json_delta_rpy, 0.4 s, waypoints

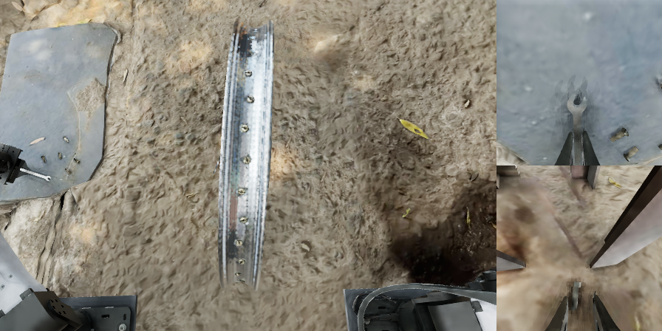R -77 -565 17, -69 -37 -62, -56 82 13, 22. L 401 627 -94, 11 -7 -99, 93 -33 13, 7. Camera 60 -1 870, 33 -2 -94, -3 -100 1

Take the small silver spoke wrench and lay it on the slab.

{"right": {"position": {"x": 0.9, "y": -4.0, "z": -2.0}, "rotation": {"roll": 0.2, "pitch": 0.0, "yaw": 0.8}, "grip": 0.25}, "left": {"grip": 0.00}}
